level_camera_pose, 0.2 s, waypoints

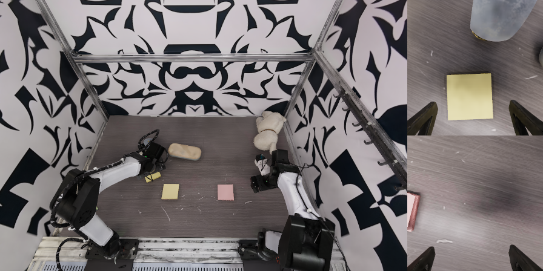R 260 809 366, -10 95 29, 97 2 26, 89. L -268 841 463, -21 88 43, 90 -1 44, 89. Camera 901, 0 78 62, 100 0 0
R565702342490595529597502526089 L433710366479588543590499544089

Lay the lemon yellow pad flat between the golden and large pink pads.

R568701343494595532599501517090 L431711365477588542589501545090
